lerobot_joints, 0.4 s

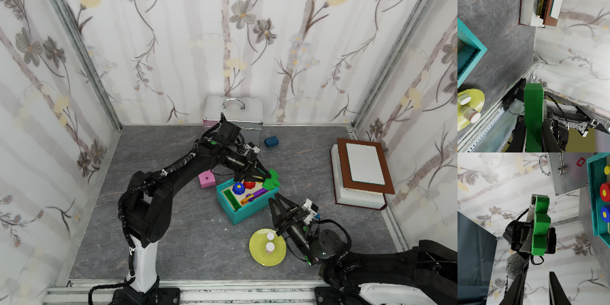R joints 59 66 7 70 28 106, 228 -82 218, 86 50 13, -7 35 -93, 29. L joints -32 113 93 -33 62 -53, 310 -63 214, -25 -88 -41, 10 -44 89, 16. Camera -127 59 881, 63 -1 -78, -1 -100 0
{"right_j1.pos": 59.0, "right_j2.pos": 66.4, "right_j3.pos": 6.6, "right_j4.pos": 70.1, "right_j5.pos": 27.9, "right_j6.pos": 105.6, "right_grip.pos": 30, "left_j1.pos": -32.5, "left_j2.pos": 113.0, "left_j3.pos": 92.6, "left_j4.pos": -33.4, "left_j5.pos": 62.0, "left_j6.pos": -52.5, "left_grip.pos": 17}

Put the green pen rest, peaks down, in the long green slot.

{"right_j1.pos": 59.8, "right_j2.pos": 65.3, "right_j3.pos": 6.0, "right_j4.pos": 67.4, "right_j5.pos": 30.3, "right_j6.pos": 105.3, "right_grip.pos": 31, "left_j1.pos": -40.2, "left_j2.pos": 118.8, "left_j3.pos": 118.4, "left_j4.pos": -68.4, "left_j5.pos": 18.5, "left_j6.pos": -65.9, "left_grip.pos": 0}
